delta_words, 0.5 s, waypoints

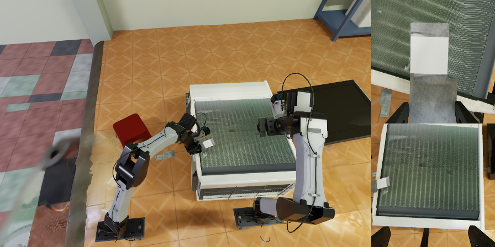R 323 666 433, -5 86 51, 99 0 11, 92. L 40 923 477, 48 88 6, 37 -13 -92, 55. Camera 1319, -2 83 56, 100 2 0

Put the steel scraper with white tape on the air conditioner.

R right 0 L right 116 up 8 near 13 tipaway 7 ccw 6 tipleft 3 close 6
